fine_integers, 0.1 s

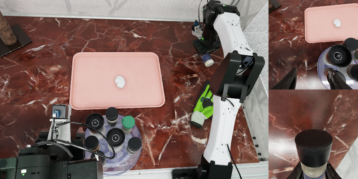R 499 -409 53, 4 -26 -96, 28 -92 26, 37. L 138 117 188, 72 -2 -69, -5 -100 -3, 56. Camera 7 -1 711, 43 -11 -89, -6 -99 10
49882,-40949,5327,28453,4076,2,3732,13802,11660,18755,-28830,944,-12254,5600

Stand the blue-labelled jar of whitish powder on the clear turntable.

49372,-40820,7798,28414,3980,-251,0,16954,13468,19764,-28397,1104,-13152,5584
